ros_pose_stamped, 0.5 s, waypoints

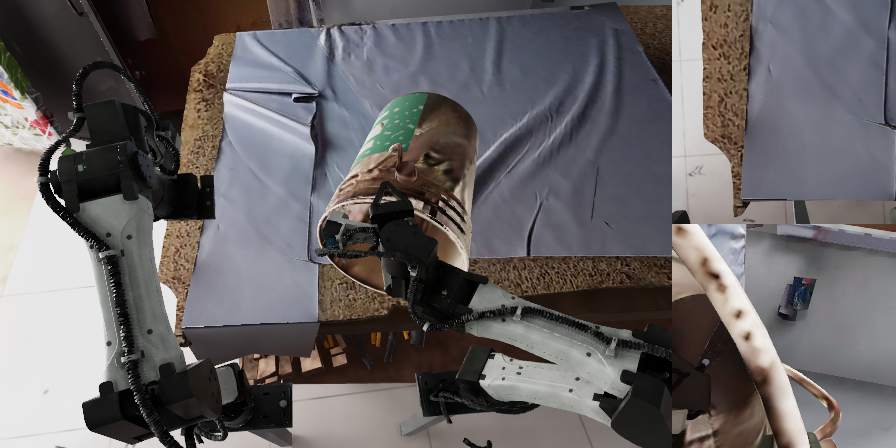R 290 -68 297, 100 -1 -10, 10 15 98, 14. L 274 276 312, 47 -1 -88, 0 -100 1, 94. Camera -117 46 853, 53 -4 -85, -7 -100 0
right_pose: {position: {x: 0.2897, y: -0.0685, z: 0.2974}, orientation: {x: 0.486, y: 0.560, z: 0.437, w: 0.509}}
right_gripper: {position: 0.0140}
left_pose: {position: {x: 0.2744, y: 0.2758, z: 0.3122}, orientation: {x: 0.971, y: 0.000, z: 0.241, w: 0.004}}
left_gripper: {position: 0.0940}

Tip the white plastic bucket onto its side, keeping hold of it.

right_pose: {position: {x: 0.3264, y: -0.0716, z: 0.3255}, orientation: {x: 0.509, y: 0.488, z: 0.513, w: 0.489}}
right_gripper: {position: 0.0000}
left_pose: {position: {x: 0.2743, y: 0.2757, z: 0.3123}, orientation: {x: 0.971, y: 0.000, z: 0.241, w: 0.004}}
